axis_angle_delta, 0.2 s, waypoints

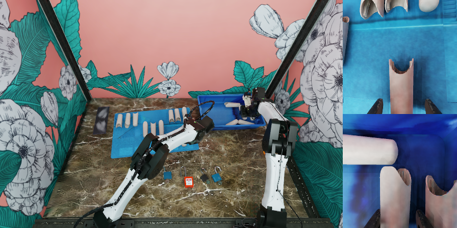R 602 -387 19, 48 1 -88, 2 -100 0, 39. L 420 -17 36, 48 21 -85, 12 -98 -17, 49. Camera -119 64 891, 64 -1 -77, -1 -100 1

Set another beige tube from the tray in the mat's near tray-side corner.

right position: -0.2 0.1 -1.1; rotation: 0.13 0.99 0.10 0.5; gripper: 3.8
left position: -0.1 0.5 -1.1; rotation: 0.68 0.74 0.00 1.8; gripper: 5.0
